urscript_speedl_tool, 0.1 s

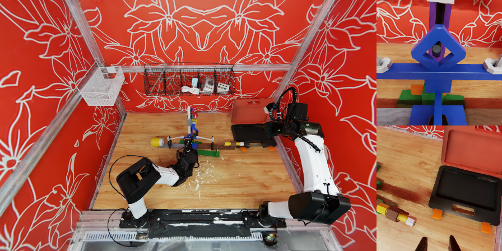R 374 591 490, -19 73 66, 96 0 28, 20. L 4 759 490, 11 23 97, 99 -8 -9, 6. Camera 881, -1 76 65, 100 1 0

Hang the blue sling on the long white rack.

speedl(in_tool([0.000, 0.000, 0.000, 0.00, 0.00, 0.00]), a=5) # right
rq_move(201) # right
speedl(in_tool([-0.010, -0.029, -0.010, -0.01, -0.11, 0.27]), a=5) # left
rq_move(255) # left
